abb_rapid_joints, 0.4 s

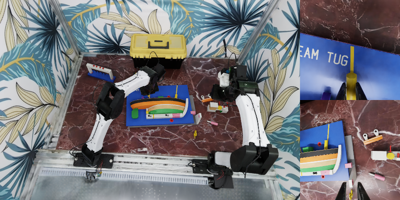R joints -3 73 76 -65 -13 5, 300 -279 225, 44 21 -88, -2 -97 -25, 15. L joints -37 129 109 -61 -12 -55, 404 48 53, 24 8 -97, 31 -95 0, 14. Camera -179 10 979, 50 2 -87, 5 -100 1
T_ROB_R: MoveAbsJ [-3.0,73.3,75.8,-65.2,-13.1,4.6], vmax, fine, tool0;
T_ROB_R: g_MoveTo 15.3;
T_ROB_L: MoveAbsJ [-36.9,129.3,109.4,-60.9,-12.2,-54.7], vmax, fine, tool0;
T_ROB_L: g_MoveTo 13.7;

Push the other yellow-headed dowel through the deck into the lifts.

T_ROB_R: g_MoveTo 14.1;
T_ROB_L: MoveAbsJ [-36.9,129.5,110.1,-62.1,-11.5,-54.6], vmax, fine, tool0;
T_ROB_L: g_MoveTo 10.8;
